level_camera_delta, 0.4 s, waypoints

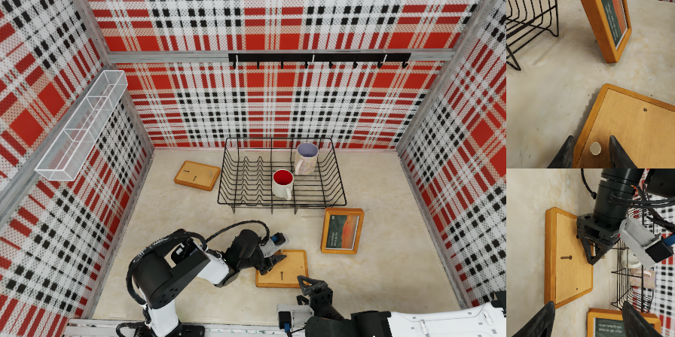R 114 768 206, -42 52 74, 1 -82 58, 63. L 72 847 342, 80 49 33, 38 1 -93, 35. Camera 887, -2 77 64, 100 2 0

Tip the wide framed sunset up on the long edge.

R500500500500500500501 L508500504500499498501
